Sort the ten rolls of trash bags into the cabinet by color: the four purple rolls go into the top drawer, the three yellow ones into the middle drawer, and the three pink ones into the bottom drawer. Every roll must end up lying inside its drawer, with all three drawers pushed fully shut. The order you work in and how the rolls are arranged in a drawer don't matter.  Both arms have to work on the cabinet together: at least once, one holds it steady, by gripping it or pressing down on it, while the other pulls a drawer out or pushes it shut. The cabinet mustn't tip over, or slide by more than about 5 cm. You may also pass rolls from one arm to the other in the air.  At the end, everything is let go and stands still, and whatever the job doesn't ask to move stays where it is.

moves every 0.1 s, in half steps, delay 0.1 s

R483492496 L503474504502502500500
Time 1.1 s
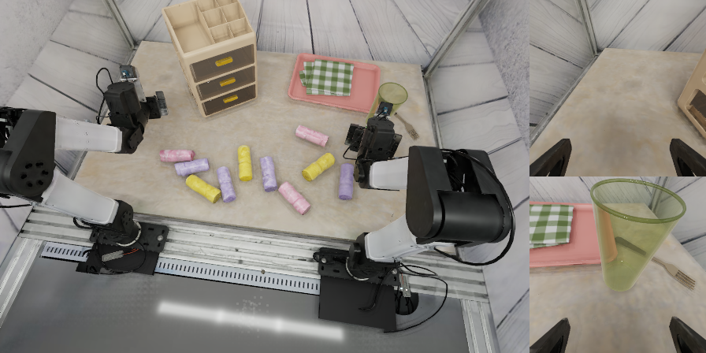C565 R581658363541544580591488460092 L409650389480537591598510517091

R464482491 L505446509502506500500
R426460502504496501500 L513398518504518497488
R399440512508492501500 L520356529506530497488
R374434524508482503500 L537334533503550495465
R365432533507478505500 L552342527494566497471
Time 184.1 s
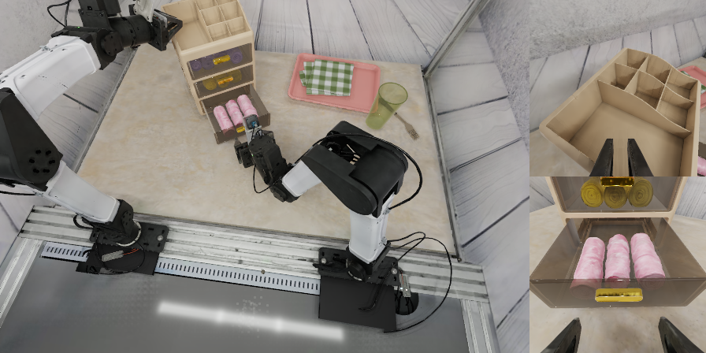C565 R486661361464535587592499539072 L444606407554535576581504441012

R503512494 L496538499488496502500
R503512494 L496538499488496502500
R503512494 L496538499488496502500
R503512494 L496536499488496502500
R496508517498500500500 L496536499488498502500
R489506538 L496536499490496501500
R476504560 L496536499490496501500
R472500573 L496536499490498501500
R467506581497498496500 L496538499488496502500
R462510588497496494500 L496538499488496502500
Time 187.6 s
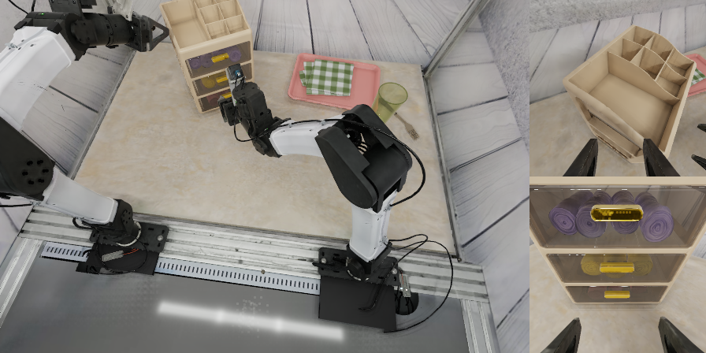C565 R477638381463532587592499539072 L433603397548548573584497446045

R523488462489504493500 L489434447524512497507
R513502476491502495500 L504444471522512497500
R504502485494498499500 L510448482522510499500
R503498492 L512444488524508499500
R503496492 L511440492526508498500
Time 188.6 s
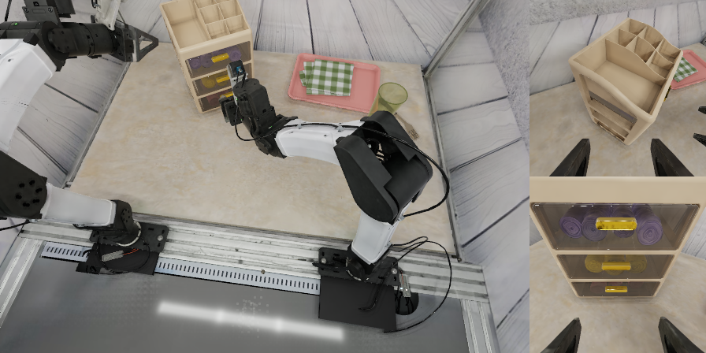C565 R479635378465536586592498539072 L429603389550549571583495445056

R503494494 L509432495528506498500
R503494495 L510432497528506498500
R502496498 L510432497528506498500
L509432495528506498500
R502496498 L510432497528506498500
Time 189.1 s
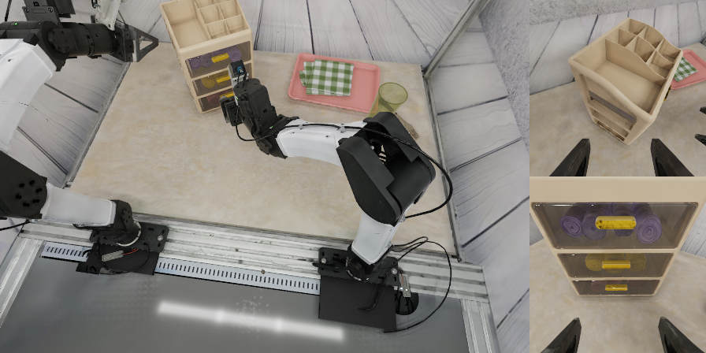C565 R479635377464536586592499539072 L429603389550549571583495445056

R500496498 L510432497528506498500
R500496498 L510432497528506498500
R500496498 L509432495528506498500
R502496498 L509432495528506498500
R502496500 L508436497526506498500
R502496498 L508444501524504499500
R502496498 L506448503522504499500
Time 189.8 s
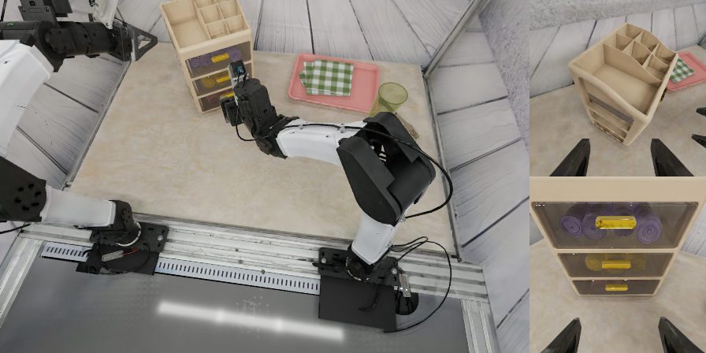C565 R479635377464536586592499539072 L429601388551547572583495444056

R500496498 L506448503522504499500
R500496500 L506448503522504499500
L506448503522504499500
L506448503522504499500
L505450503522504499500
R500496498 L505458503518502499500
R500496498 L503472504514502500500
R500496500 L501484506508500501500
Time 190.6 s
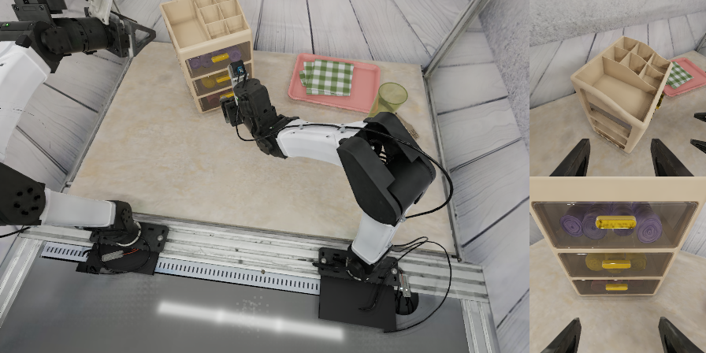C565 R479635377464536586592499539072 L430596388553542574582499442056

R502496500 L501488504
L501490504
L501490504
L501490504
L501490504
L501490504
L500492502
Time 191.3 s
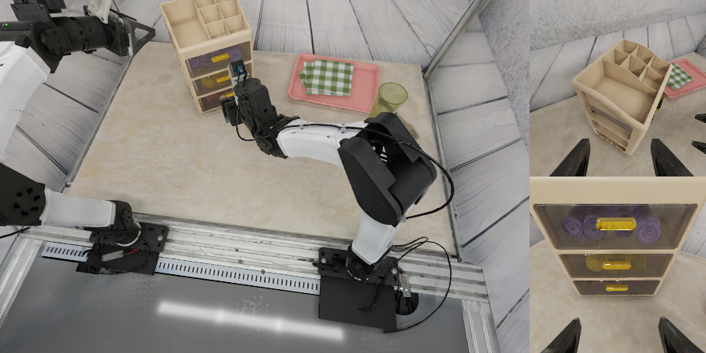C565 R479634377464536586592499539072 L430596388553541574582500442056

L500492502
L500494502
L500494500
L500496500
L500496500
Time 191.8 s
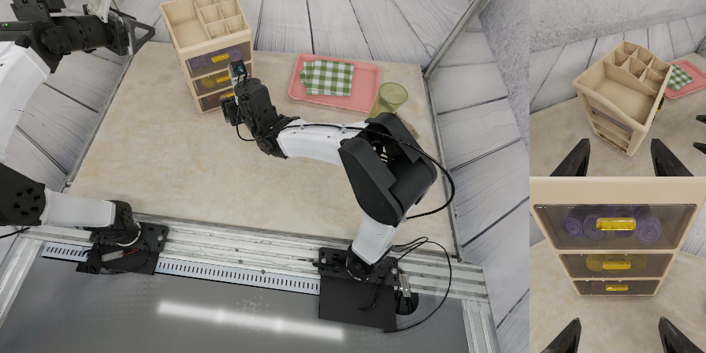C565 R479634377464536586592499539072 L430595388553540575582500442056

L500496500
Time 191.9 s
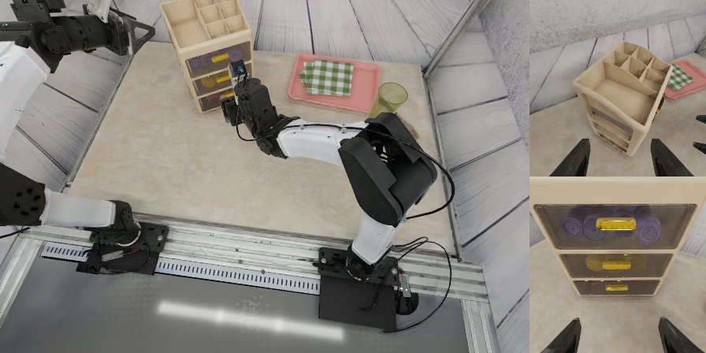C565 R479634377464536586592499539072 L430595388553540575582500442056

done
